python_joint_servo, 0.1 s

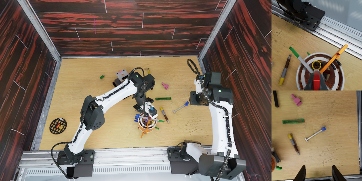R joints -10 66 72 -74 -3 -6, 238 -340 230, 38 -3 -93, -7 -100 0, 41. L joints -52 130 124 -88 43 100, 173 -101 167, -57 -38 -73, -51 86 -5, 8. Camera -108 -8 936, 50 -3 -86, -3 -100 1
right.servo_j([-0.175, 1.146, 1.260, -1.297, -0.051, -0.102])
right.gripper.move(0.041)
left.servo_j([-0.908, 2.263, 2.166, -1.530, 0.751, 1.745])
left.gripper.move(0.008)

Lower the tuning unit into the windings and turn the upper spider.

right.gripper.move(0.042)
left.servo_j([-0.907, 2.274, 2.169, -1.560, 0.743, 1.745])
left.gripper.move(0.000)
